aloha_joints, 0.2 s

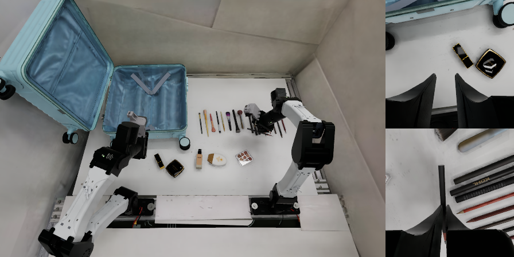R joints -3 104 73 -51 -25 -72, 346 -287 68, 14 41 -90, 94 -34 -1, 6. L joints -22 44 49 -53 -8 -8, 198 248 189, 66 -11 -74, -18 -98 -1, 28. Camera -168 40 965, 51 0 -86, -1 -100 0
[-0.385, 0.777, 0.858, -0.926, -0.136, -0.148, 0.29, -0.059, 1.815, 1.269, -0.896, -0.431, -1.249, 0.06]

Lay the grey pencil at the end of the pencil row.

[-0.385, 0.777, 0.858, -0.926, -0.136, -0.148, 0.30, -0.156, 1.824, 1.350, -0.909, -0.406, -1.081, 0.00]
